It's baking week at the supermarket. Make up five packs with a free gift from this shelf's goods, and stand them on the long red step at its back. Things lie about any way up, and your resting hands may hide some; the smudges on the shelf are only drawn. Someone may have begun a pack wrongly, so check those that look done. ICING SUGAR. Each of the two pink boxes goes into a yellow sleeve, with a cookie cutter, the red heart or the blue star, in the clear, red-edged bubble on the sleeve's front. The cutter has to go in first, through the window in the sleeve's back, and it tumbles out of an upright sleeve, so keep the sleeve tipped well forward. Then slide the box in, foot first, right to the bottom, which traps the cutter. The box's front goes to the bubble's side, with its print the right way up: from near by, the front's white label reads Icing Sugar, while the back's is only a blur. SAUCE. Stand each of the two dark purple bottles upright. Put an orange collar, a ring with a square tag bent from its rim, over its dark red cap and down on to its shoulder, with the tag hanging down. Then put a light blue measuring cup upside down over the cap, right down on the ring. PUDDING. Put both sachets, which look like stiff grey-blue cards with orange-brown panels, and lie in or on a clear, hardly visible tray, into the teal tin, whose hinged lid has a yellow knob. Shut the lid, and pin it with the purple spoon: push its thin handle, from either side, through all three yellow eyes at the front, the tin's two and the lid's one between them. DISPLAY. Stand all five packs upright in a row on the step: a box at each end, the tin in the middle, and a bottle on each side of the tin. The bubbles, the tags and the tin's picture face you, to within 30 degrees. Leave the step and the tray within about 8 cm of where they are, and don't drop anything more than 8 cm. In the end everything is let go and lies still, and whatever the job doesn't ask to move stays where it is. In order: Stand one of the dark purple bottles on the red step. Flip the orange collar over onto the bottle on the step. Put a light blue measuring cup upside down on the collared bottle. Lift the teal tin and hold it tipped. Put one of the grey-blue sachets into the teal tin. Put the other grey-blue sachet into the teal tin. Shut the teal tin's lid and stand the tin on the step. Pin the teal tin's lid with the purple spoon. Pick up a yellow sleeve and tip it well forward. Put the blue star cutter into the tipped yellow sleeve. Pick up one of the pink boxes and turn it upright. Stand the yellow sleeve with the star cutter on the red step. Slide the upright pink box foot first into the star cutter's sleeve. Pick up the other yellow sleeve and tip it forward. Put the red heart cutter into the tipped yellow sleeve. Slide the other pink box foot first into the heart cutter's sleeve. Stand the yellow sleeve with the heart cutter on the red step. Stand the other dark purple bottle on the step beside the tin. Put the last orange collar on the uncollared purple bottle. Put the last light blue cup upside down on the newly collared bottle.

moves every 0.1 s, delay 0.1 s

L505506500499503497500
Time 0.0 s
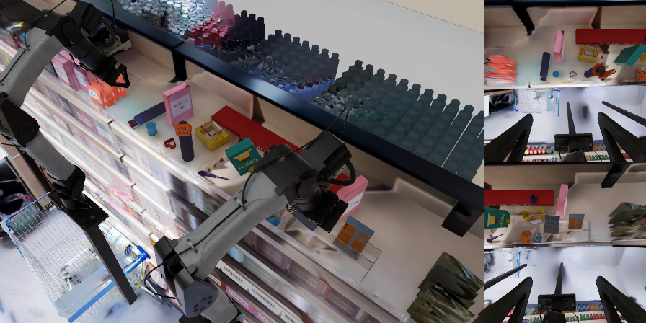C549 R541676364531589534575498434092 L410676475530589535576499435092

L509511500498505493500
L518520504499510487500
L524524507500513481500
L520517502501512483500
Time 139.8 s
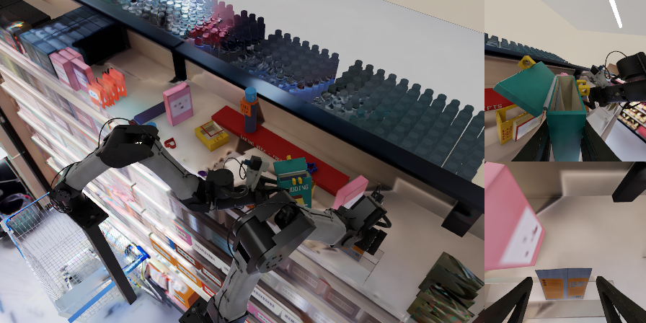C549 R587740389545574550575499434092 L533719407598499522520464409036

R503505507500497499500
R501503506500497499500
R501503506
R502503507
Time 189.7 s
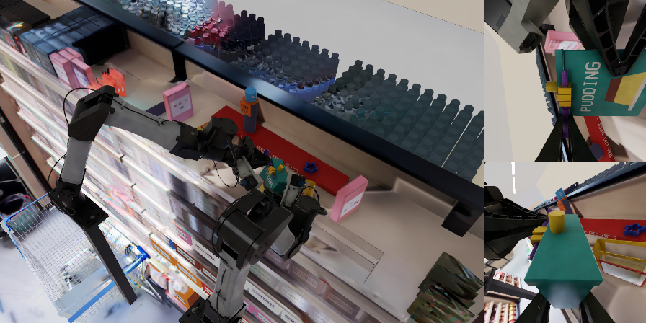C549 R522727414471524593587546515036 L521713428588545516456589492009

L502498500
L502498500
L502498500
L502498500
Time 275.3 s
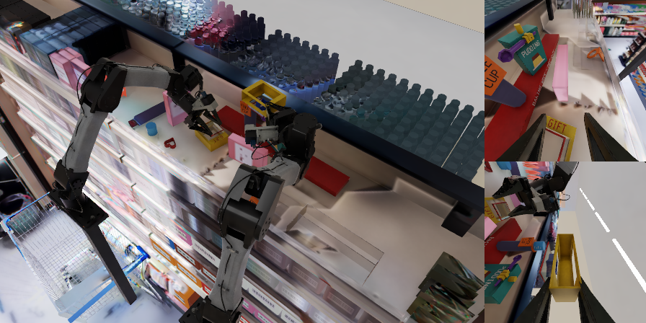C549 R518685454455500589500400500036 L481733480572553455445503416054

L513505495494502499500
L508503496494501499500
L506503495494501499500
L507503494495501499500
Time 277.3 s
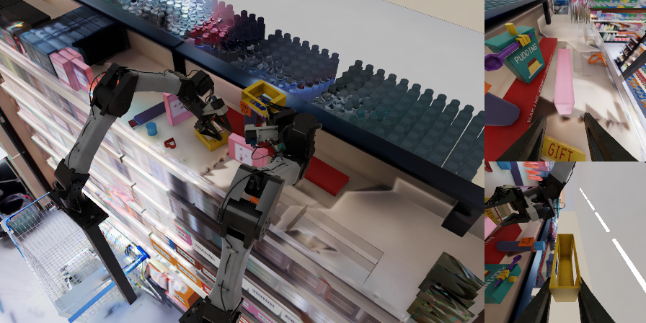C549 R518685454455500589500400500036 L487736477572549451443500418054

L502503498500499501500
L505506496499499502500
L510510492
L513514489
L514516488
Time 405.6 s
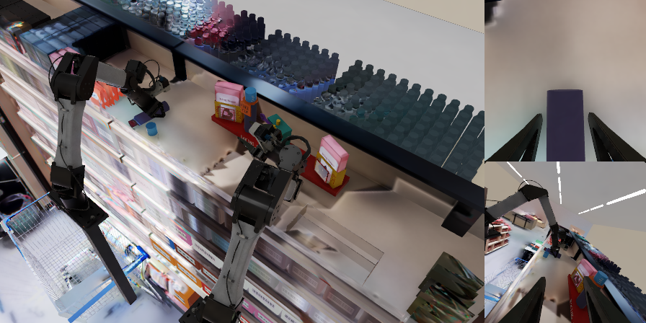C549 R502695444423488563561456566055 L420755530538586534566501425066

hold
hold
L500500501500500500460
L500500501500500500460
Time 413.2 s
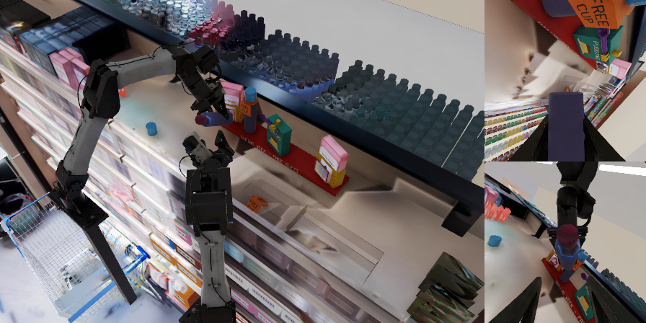C549 R478706449493488599581442498067 L486714471555578469581441495040

L504519494492501502490
L503516495493501502490
L502510496495501501490
L501502497
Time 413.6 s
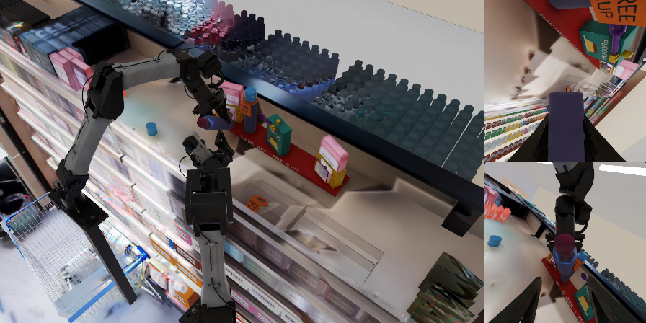C549 R478706449493488599581442498067 L487719470553577464582443498040

L501497499
L500497500
hold
hold
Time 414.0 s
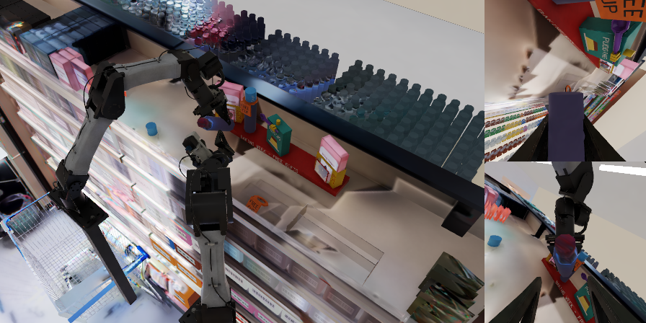C549 R478706449493488599581442498067 L487719470554576463581442498040

hold
R501499502
R502498505
R502498512500500499500
R503497517
R502497520
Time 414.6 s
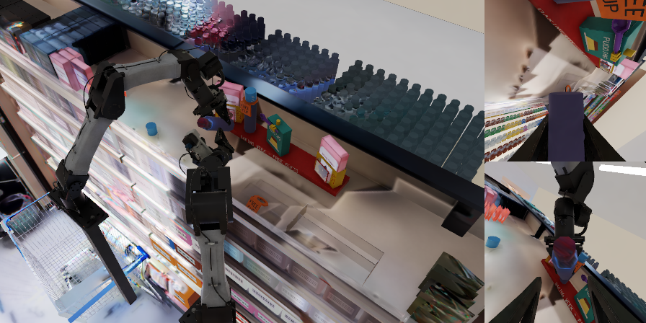C549 R477706453493488599581442498067 L487719469553576463581442498040

R501497519
R501497514
R502499511
R502499510
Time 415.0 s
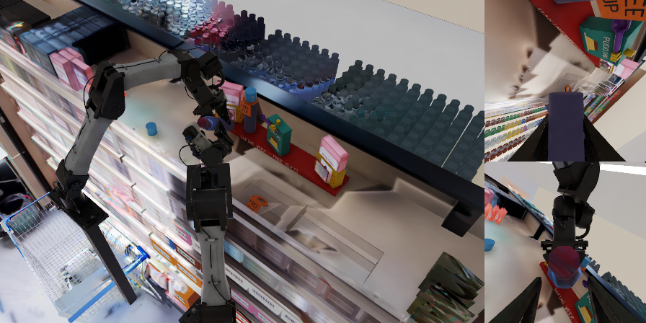C549 R477704458493488599581442498067 L487719469553576463581442498040

R502500510
R502499509
R503500507
R502500507
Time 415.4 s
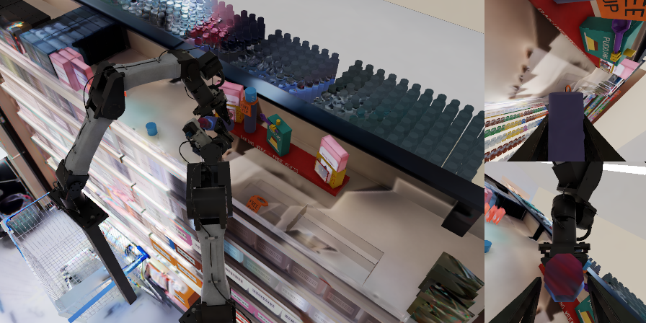C549 R477704462493488599581442498067 L487719469553576463581442498040

R502501508
R502501506
R503501503
R503501501
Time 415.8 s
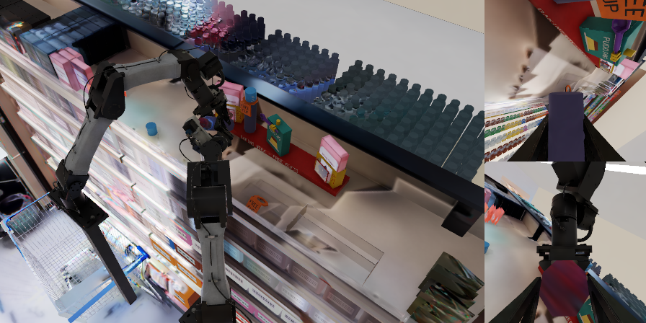C549 R477704463493488599581442498067 L487719469553576463581442498040

R503501500
R503501500
R503501501
R502501500
hold
R500501500499500500460
R501501500499500500460
R501500500500500500460
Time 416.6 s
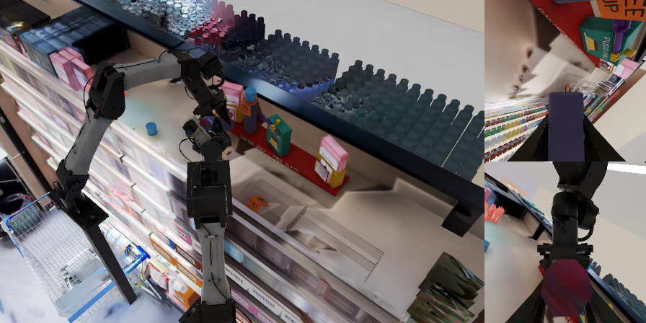C549 R477705463493488599581441498041 L487719470553576463581442498040

R500499500500500500461
R500499500500500500461
R500499500500500500461
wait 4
L500500500500500500527
L500500500500500500527
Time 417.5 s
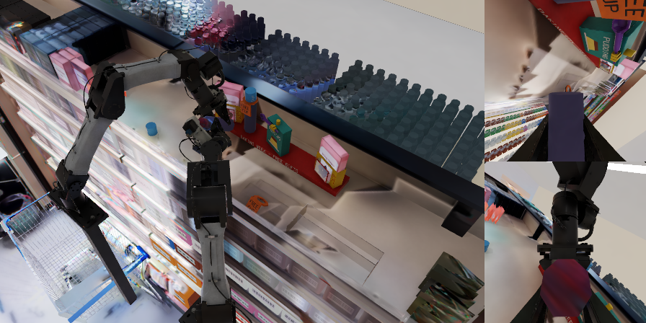C549 R477706463493490599581441500041 L487719469553576463581442498054

L500500500500500500523
R500490499504500500490
R500488498504500500490
R500489499504500500490
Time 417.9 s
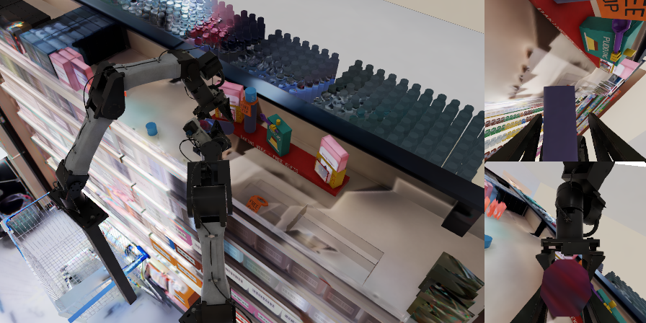C549 R477707464493491599581441500041 L487719469553576463581442498066

R501491499
R500493499
R500495499
R500495499
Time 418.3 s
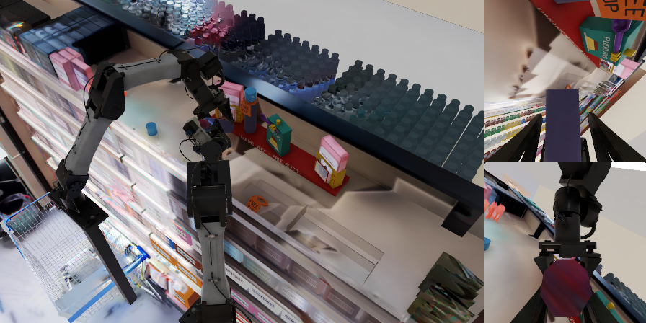C549 R477706463493490599581441499041 L487719469553576463581442498066

R501496499
R500496500
R500496500
R501496500
R500496500
R500496500
R500497500
R500497499
R500497500
R500497500
R500497500 L494490507501500499500
R501497500 L488479514502500498500
R500497500 L483469518503501497500
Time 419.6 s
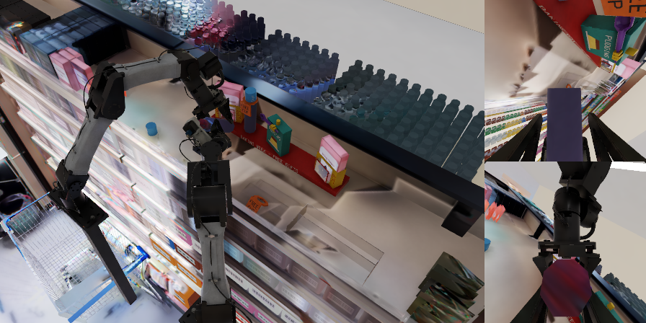C549 R477706463493490599581441499041 L485716470552576462582443499066

R500497500 L479464523503500496500
R500497500 L484472518503501496500
R498499495500501501490 L490482511502501497500
R496500491499501502490 L494490504
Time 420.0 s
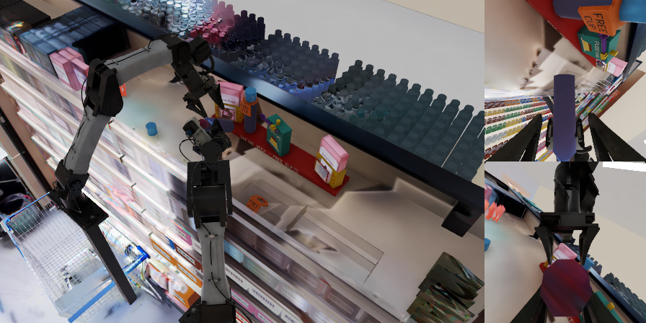C549 R477705463493489599581441499041 L479707475554576464582442499066

R490500477497503503490 L497496501
R487502465495504505490 L498497502500501499500
R482504458494505507490 L499497502
R486505470495504506490 L500498503
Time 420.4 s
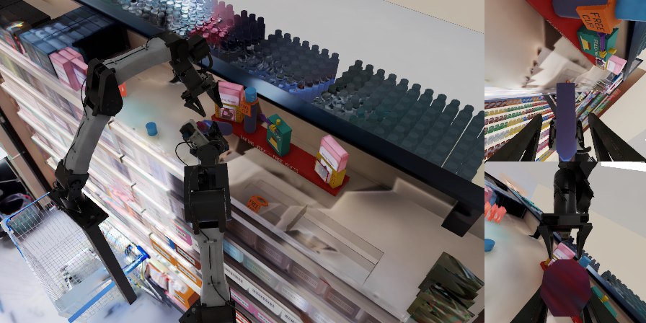C549 R473703455495490599582443498041 L479706475553576463582442498066

R495508469493506509490 L500500503
R503512465490508511490 L499501503
R503514463489508512490 L500501502
R516512472490509515490
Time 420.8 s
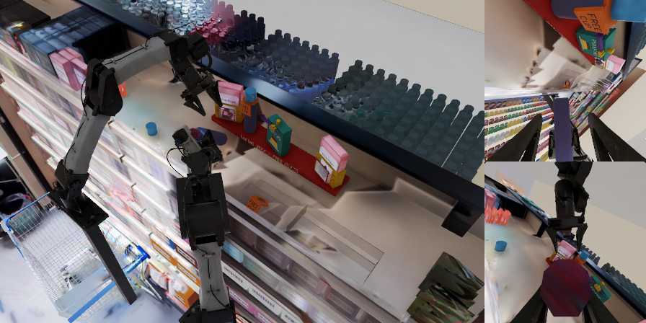C549 R472700443501496600587450497041 L478706475554576463581441498066

R531514481488511517490
R529518488489509514490
R537518493490511514490 L500502500
R540520497489511514490 L500502500
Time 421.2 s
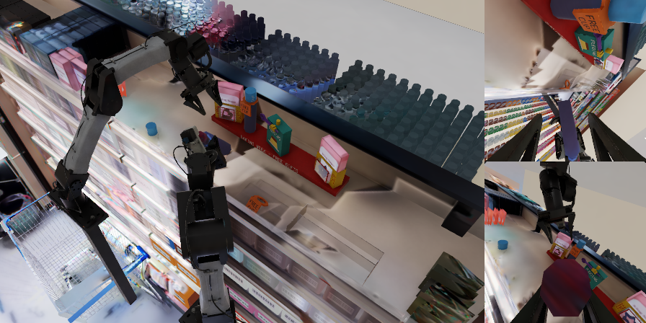C549 R479700440508504600591460494041 L479706475554576463581441498066

R539521498489510513490 L500502500
R541514500491511514490 L500503500
R540508502492511515490 L500503500
R536503505495510514490 L500503500
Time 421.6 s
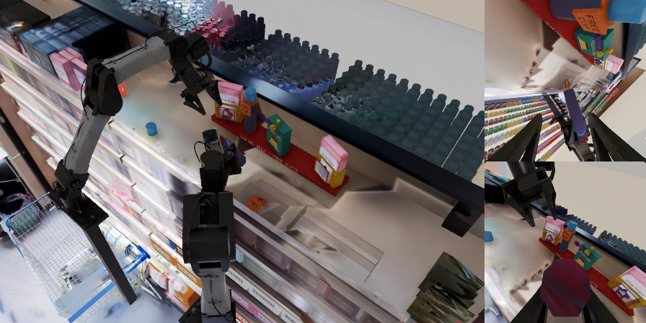C549 R494708439520521596594469487041 L479706475554576463581441497066

R537499507497510515490 L500503500
R537502507496510515490 L500503500
R536504506495510514490 L500503500
R536504510496510513490 L500502500
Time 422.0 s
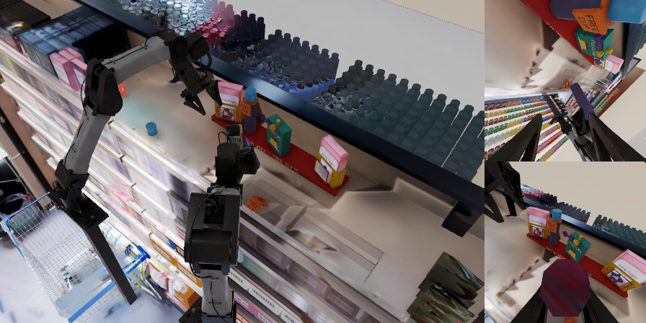C549 R507708440528530591595480477041 L479706475554576463581441497066

R538506513496509513490 L500502500
R540510516495509513490
R528518513494507510490
R526525516494506509490
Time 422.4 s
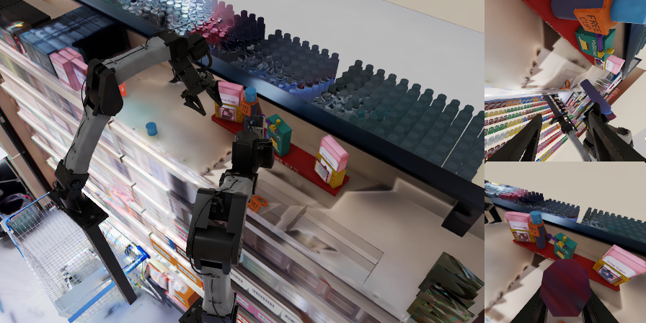C549 R521705443535534587594489467041 L479706475554576463581441498066

R527526521493505509490
R536525525493506509490
R530522519494505508490
R529522521495504507490
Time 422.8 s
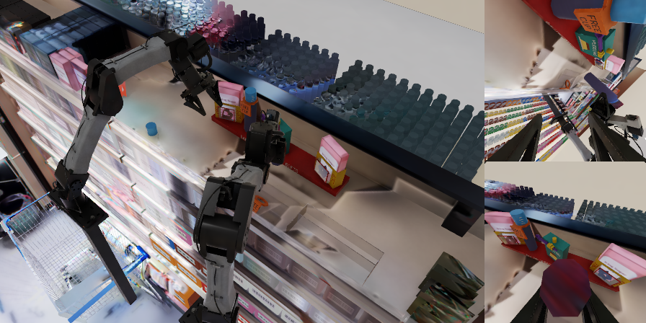C549 R530706448537539584592492462041 L479706475554576463581441498066

R529523525495504507490
R533524529495504507490
R526526521495504506490
R526526522495504506490
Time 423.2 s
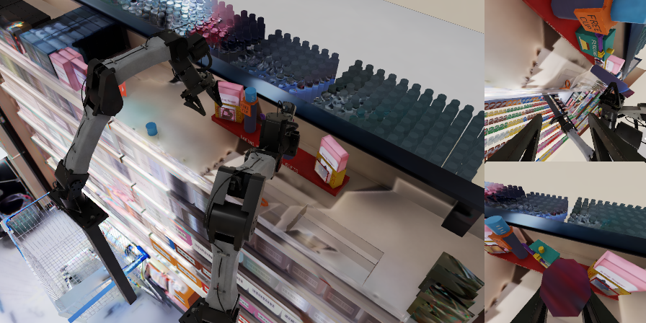C549 R540707455539542582591495459041 L479706475554576463581441498066

R527527525495503506490
R530527528495503506490
R525528521495503506490
R519534515495503505490
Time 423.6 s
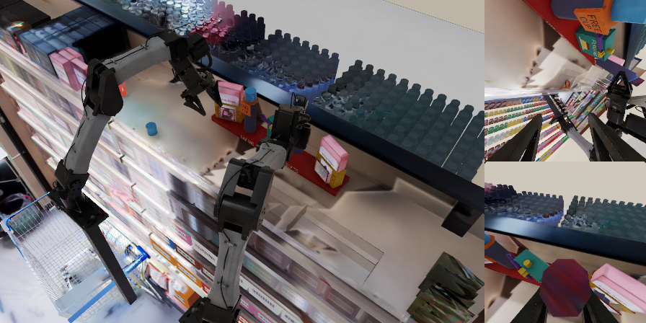C549 R549709463541545580590497456041 L478706475554576463581441498066

R512537512495502505490
R509540511495501505490
R509540509495501505490
R508537506495502505490
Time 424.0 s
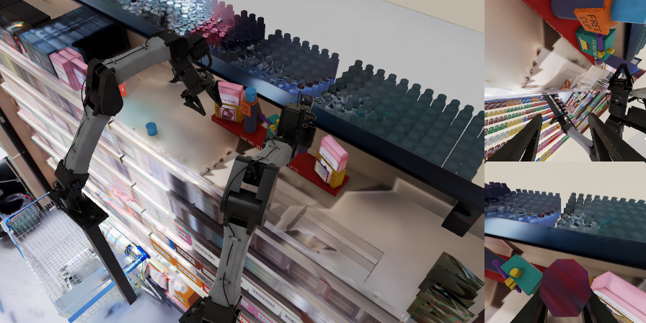C549 R551713465541546579590497456041 L478706475554576463581441498066

R506534505496502504490
R504531504497501504490
R503532503497501503490
R503534503497501503490
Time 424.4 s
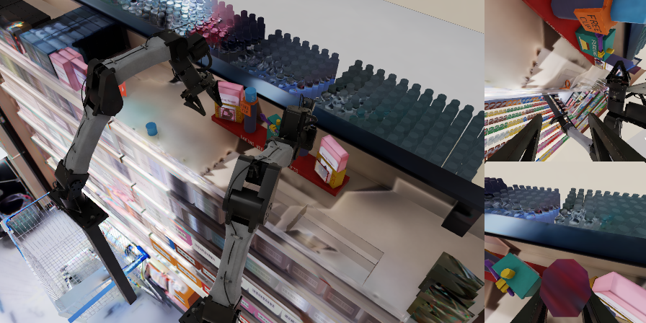C549 R552715466541546579589498455041 L479706475554576463581441498066

R503538502496501503490
R502540500495501504490
R501540499494501504490
R501538498494501504490
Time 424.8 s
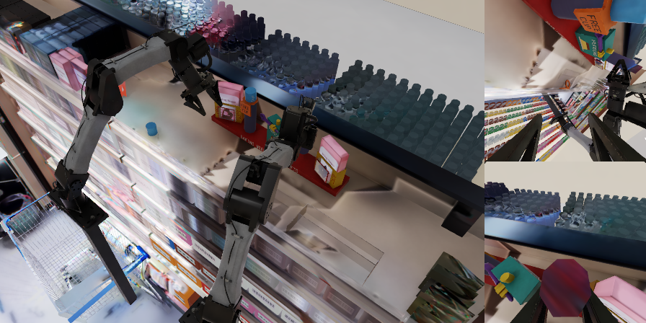C549 R552715467541544580589498455041 L479706475554576463581441498066

R501537498494501504490
R501538498494501504490
R501538498494501504490
R501534498494501504490
R500523497496501503490
